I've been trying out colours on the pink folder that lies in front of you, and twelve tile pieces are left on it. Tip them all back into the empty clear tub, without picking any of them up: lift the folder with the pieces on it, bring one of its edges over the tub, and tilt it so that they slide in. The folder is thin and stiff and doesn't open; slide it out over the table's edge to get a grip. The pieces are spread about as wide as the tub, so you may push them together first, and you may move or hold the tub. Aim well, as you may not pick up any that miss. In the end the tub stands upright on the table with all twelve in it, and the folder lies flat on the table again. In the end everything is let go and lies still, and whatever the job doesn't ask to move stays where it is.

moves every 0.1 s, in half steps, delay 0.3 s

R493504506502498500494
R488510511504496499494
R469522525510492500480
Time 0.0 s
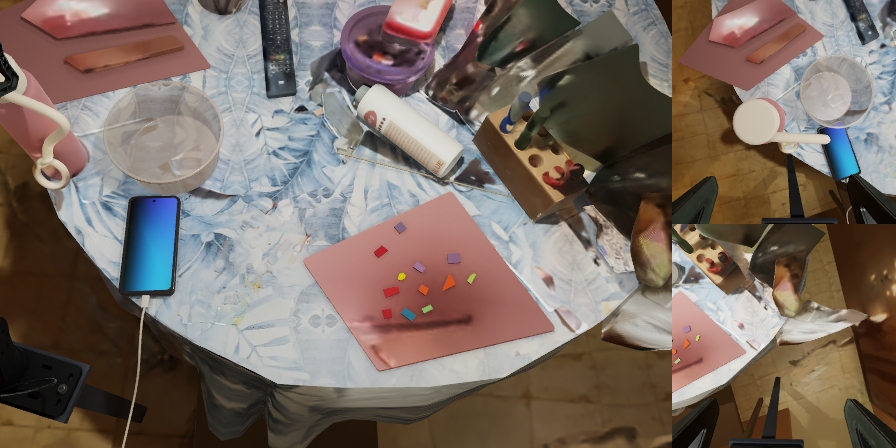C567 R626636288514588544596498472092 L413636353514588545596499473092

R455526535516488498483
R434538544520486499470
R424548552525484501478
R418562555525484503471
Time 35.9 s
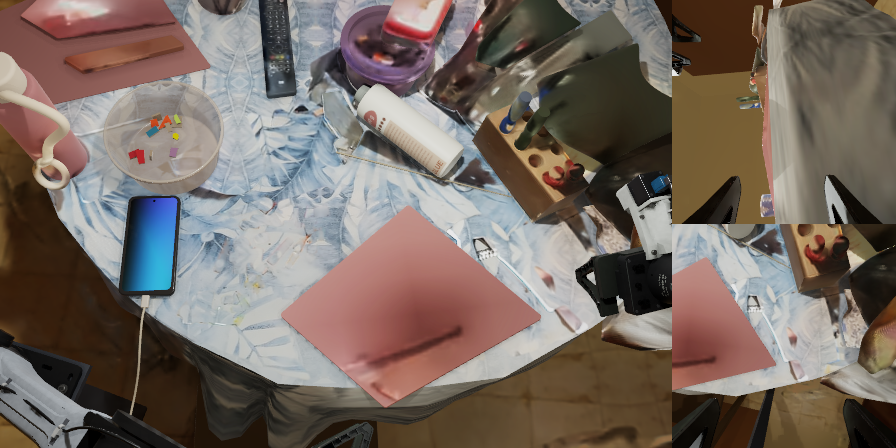C567 R600663308490591541597500524091 L527715264567503574493600502060

L498458500495494489500
L500458502493494489500
L500460502496496491500
L502460502496496491500
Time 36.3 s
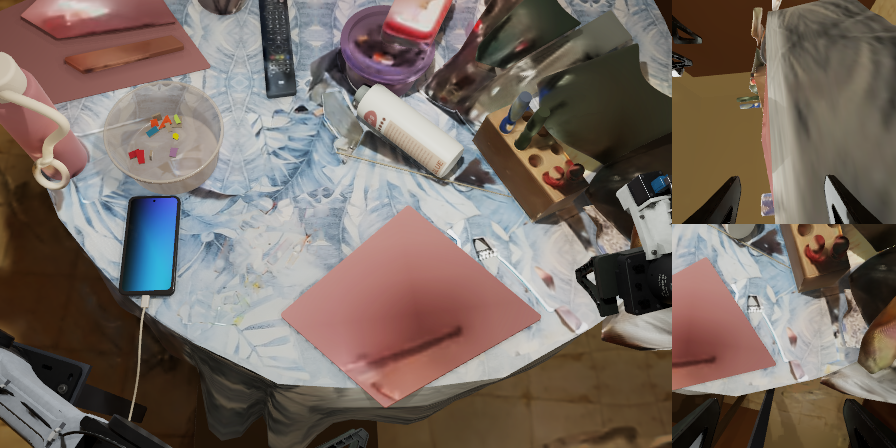C567 R600663308490591541597500524091 L526715262567504574493600502060

L502464500496498491500
L500478500
L498492502
hold
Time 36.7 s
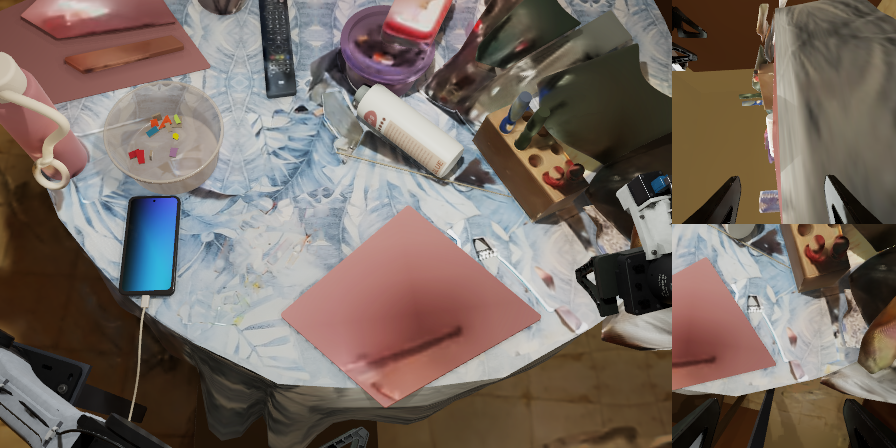C567 R600663308490591541597500524091 L526712262566502575497600500060

hold
hold
hold
hold
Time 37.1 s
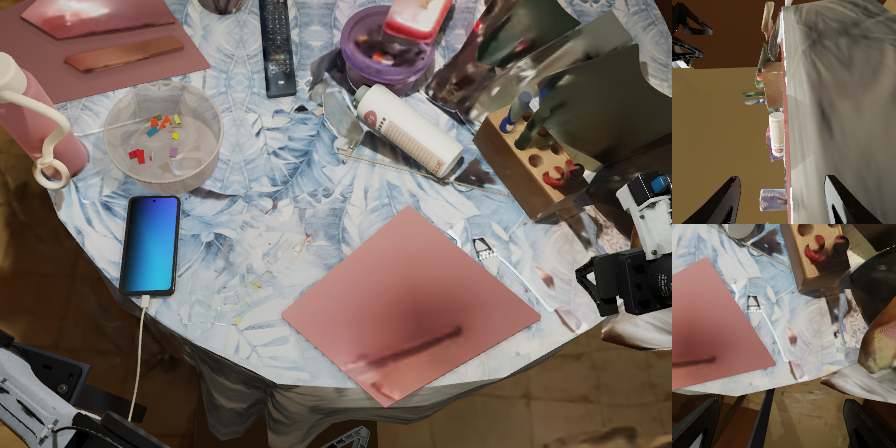C567 R600663308490591541597500524091 L526710262566502575498600499060

hold
hold
hold
hold
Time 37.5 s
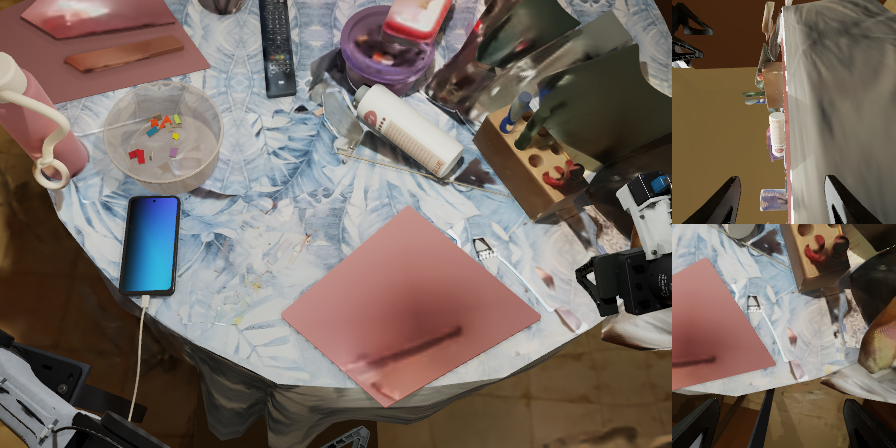C567 R600663308490591541597500524091 L526710262566502575498600500060

hold
hold
hold
hold
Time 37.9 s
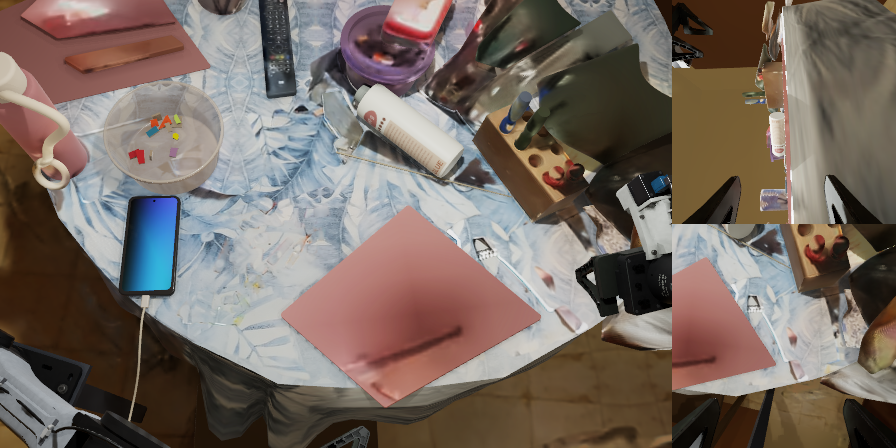C567 R600663308490591541597500524091 L526710262566502575498600500060

hold
hold
hold
hold
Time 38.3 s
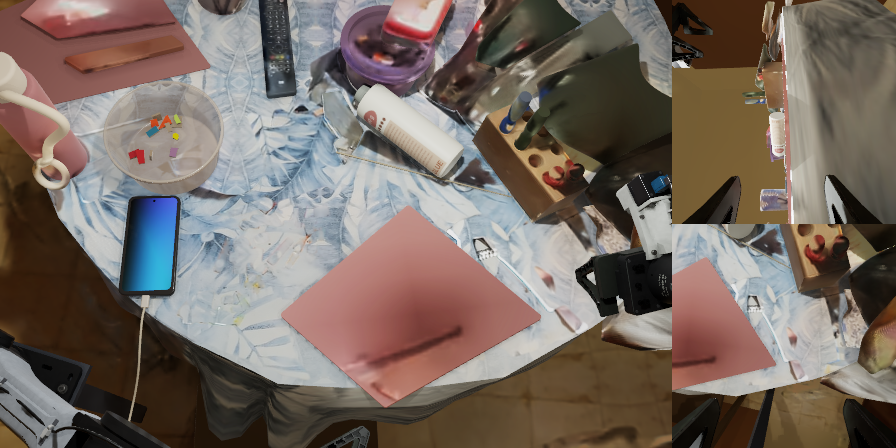C567 R600663308490591541597500524091 L526710262566502575498600500060

done
